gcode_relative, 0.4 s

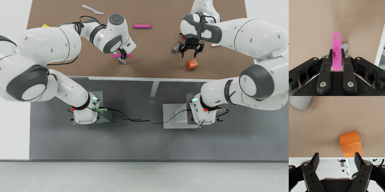R 256 -270 91, -39 -2 -92, 1 -100 2, 74. L 272 133 66, 0 0 -100, -100 0 0, 21. Camera -216 12 1028, 22 -1 -97, 1 -100 1

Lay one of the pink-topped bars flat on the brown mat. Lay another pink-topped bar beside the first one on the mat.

T1 G91 G1 X-22.0 Y-24.7 Z0.7 A0.0 B2.0 C7.5 S74.1
T2 G91 G1 X0.0 Y0.0 Z0.0 A0.0 B0.0 C0.0 S0.0
